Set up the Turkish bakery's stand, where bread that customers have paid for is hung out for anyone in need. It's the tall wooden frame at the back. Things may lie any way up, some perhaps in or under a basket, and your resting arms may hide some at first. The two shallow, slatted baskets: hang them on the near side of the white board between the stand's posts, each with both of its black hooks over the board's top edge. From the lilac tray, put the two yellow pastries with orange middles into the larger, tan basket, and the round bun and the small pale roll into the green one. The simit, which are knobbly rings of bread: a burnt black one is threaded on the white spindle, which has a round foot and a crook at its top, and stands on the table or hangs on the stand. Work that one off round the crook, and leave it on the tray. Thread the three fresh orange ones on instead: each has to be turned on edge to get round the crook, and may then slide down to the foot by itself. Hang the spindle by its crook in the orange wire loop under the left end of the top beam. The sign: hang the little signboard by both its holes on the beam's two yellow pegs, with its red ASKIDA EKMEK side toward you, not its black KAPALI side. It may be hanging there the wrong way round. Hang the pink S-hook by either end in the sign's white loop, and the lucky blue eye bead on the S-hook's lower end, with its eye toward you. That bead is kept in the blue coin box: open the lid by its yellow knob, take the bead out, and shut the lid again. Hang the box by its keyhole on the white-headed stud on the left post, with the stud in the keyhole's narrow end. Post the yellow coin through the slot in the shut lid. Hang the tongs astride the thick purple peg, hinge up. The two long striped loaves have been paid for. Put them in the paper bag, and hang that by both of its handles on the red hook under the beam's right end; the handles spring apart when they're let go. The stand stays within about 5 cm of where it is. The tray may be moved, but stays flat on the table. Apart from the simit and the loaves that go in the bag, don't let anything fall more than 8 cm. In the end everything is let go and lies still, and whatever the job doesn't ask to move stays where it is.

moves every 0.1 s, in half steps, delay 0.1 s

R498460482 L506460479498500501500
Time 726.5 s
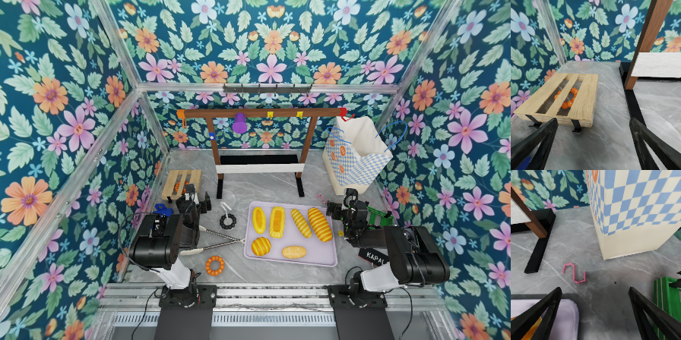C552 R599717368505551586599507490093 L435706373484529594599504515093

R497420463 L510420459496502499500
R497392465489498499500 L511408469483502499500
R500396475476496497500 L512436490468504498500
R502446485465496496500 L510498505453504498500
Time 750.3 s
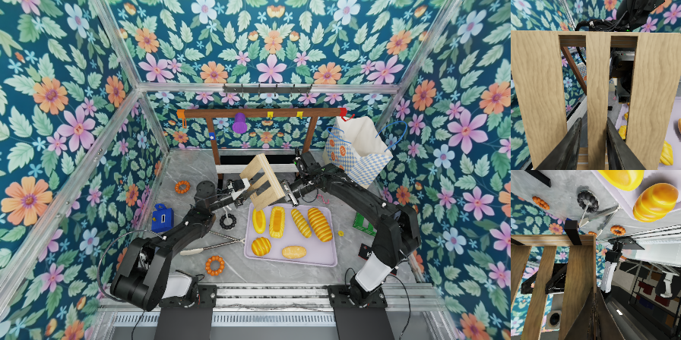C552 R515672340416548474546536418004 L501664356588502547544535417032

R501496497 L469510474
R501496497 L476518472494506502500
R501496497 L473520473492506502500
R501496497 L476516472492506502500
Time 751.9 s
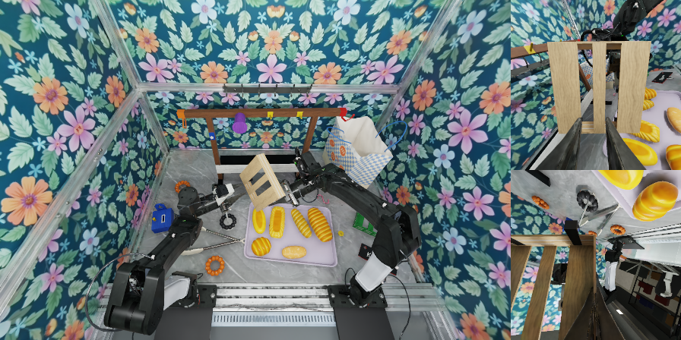C552 R515672339416547474546535418004 L490663351588501547544536417031

L498508494
L499504498
hold
hold
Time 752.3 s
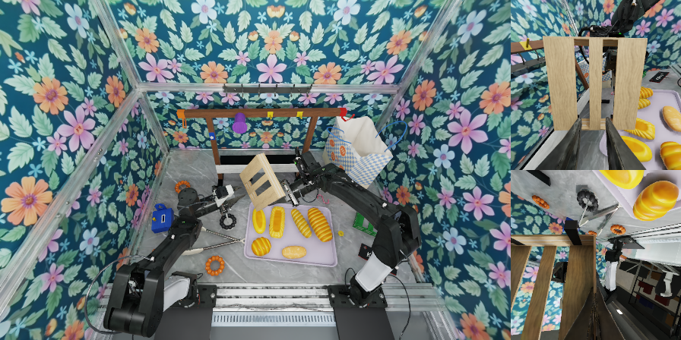C552 R515672339416547474546535418004 L490664350588503547543534416031

hold
hold
R511510515512496490500 L482500497490488501500
R524518528523494480500 L462502493480478504500
R533530540535490472500 L447502492472468505500
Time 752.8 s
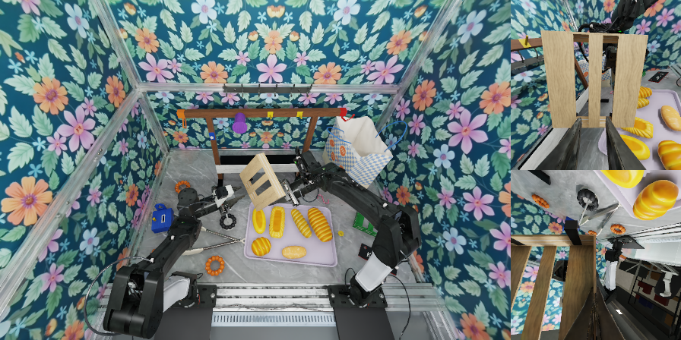C552 R515670340416548474547537420004 L489665349588504548544532416031

R540560546537490463500 L442508495466462506500
R546582546534490456500 L441518500460460506500
R548584546536490453500 L439518505458458507500
R550578547538490454500 L436510503459458509500
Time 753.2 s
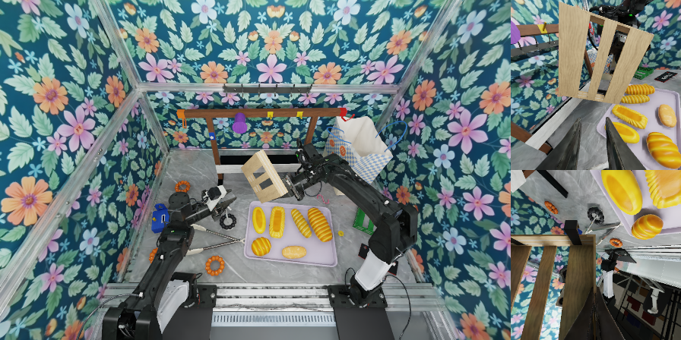C552 R519670345423561481554547430004 L481664346579513560557523421031

R552572551540490454500 L435508501461458508500
R553572555540490454500 L436510497461458508500
R552572557540490454500 L436512495461458508500
R552572557540488454500 L435510493461458508500
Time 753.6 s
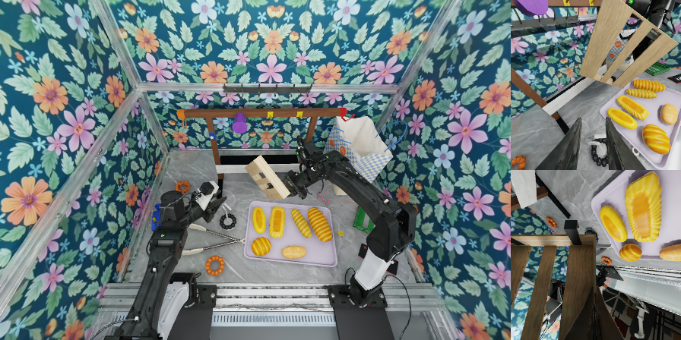C552 R524675350434575491565550443004 L472665346565527571571512431031

R552570557542488453500 L432508492461456508500
R552568559542488453500 L432506490463456508500
R551566562544490455500 L433506487463456508500
R550564564544490455500 L433504486464458507500
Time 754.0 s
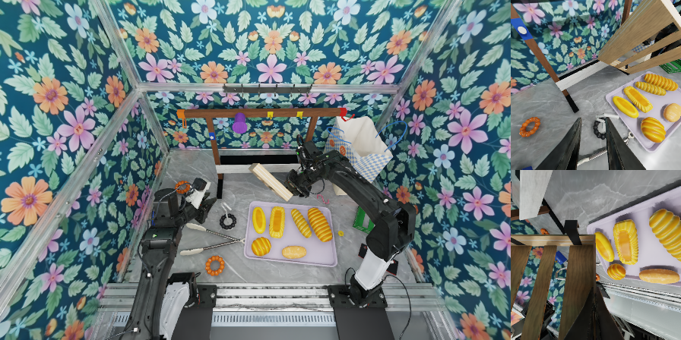C552 R530680356448585503576548457004 L462666344549543576583504445031

R551564563546490454500 L433502486464458507500
R554556565547490456500 L431502486464458507500
R554550565549490457500 L433506486463458508500
R552538565552490458500 L432506484463456508500
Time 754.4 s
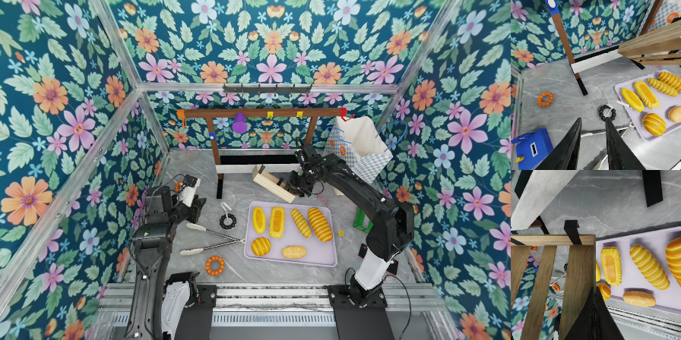C552 R537688363463591516586541470004 L453665342532557576592499462031

R551530568554490460500 L431504482463456508500
R549524568556490459500 L431502482465456509500
R547524569556490459500 L431502482465456509500
R549524570556490459500 L431504480465458509500
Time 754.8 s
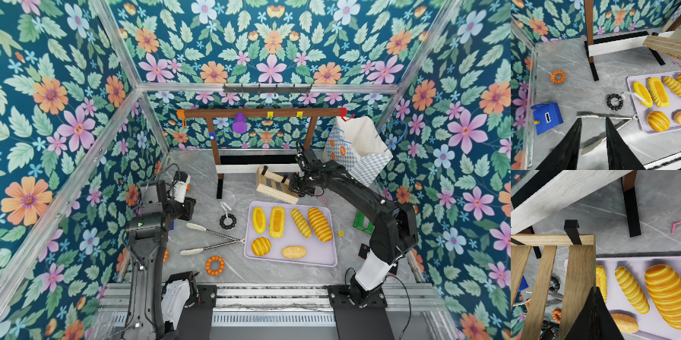C552 R543693369475591532593531483004 L444666340516571569598497481031

R548520571554492460500 L431500480465458509500
R538508559545496469500 L448498483475468508500
R535502558543496472500 L471498486485480507500
R534500556542498474500 L484498488493488504500
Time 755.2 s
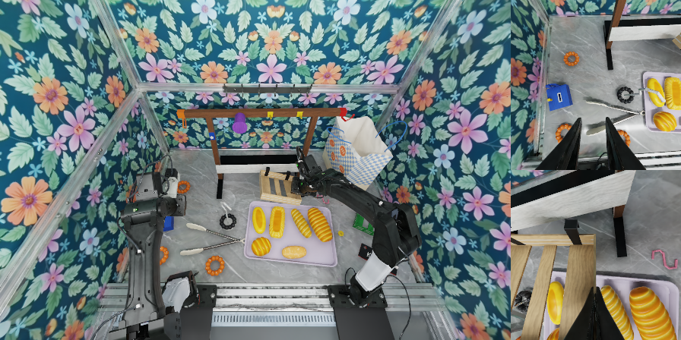C552 R548697374485587547598520495004 L435668339503582558600498498031

R537504551542498472500 L490490495499492504500
R530500543533502477500 L491488499501494504500
R528498542531502480500 L492486500501496504500
R527494540530504482500 L494488502
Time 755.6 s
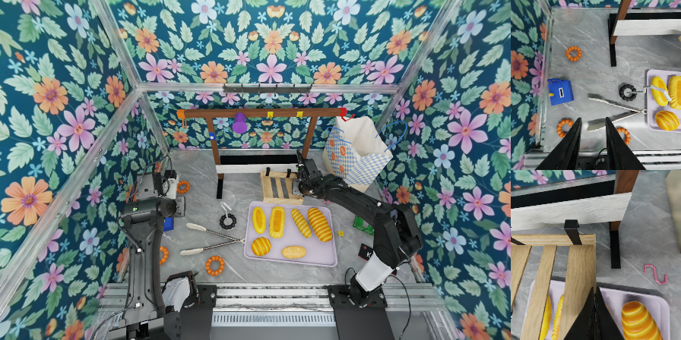C552 R550699378489582556599512502004 L434668338500583555600499501031

R528500537530504482500 L496490501
R530500535528506483500
R532496534528506483500
R532494534529506485500
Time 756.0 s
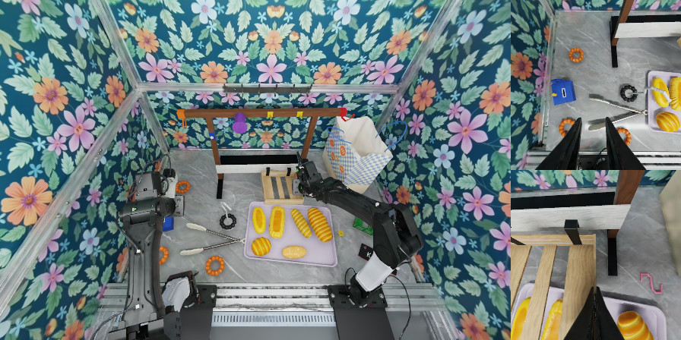C552 R551701380491578562600506506004 L434667338499583556600500502031

R529492531526508488500
R525490528520510490500
R522488524518510492500
R521488521517510493500
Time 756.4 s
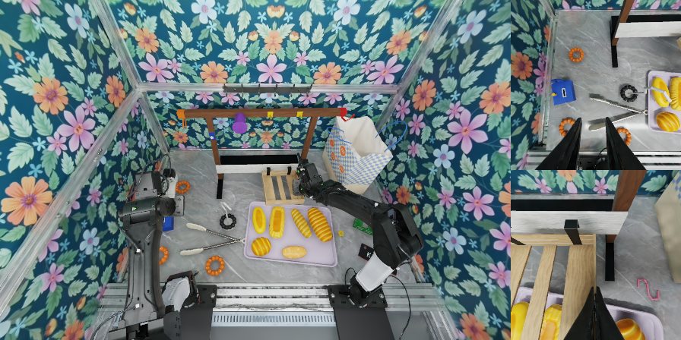C552 R552701382493575565600503508004 L434667338499583556600500502031

R522490518515510493500
R522492516513512494500
R521494514511510494500
R516494512509508495500
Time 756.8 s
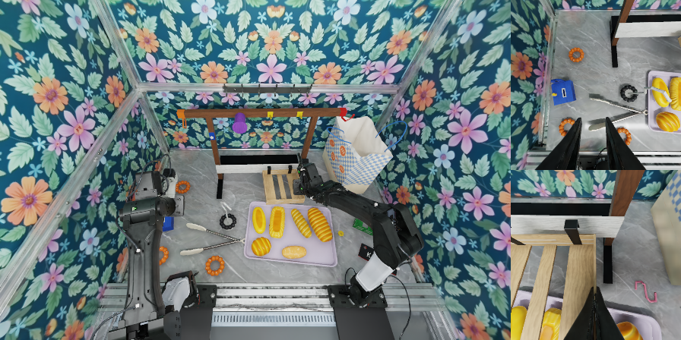C552 R553701383495573568600501507004 L434667338499583556600500502031

R511496507506506498500
R505496503
hold
hold
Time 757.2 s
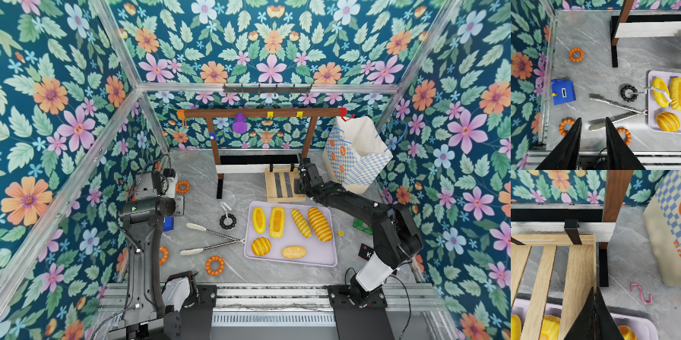C552 R555700385498571571600499504004 L434667338499583556600500502031

hold
R499504498
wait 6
R497504516
R495506531
R493506532
R488514535
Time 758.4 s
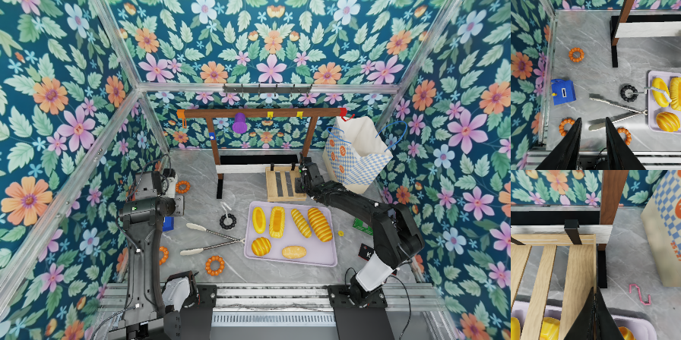C552 R556699386499570571600499502004 L434667338499583556600500502031

R486520529497498499500
R486522529
R488516529
R489514524
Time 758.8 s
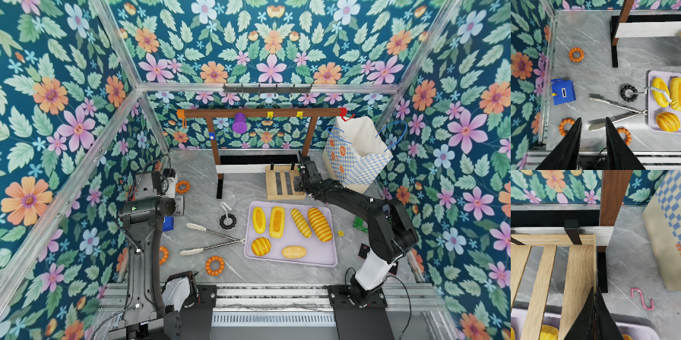C552 R556702389500571570600499502004 L434667338499583556600500502031

R488514521
R487520519
R488524516
R490524514
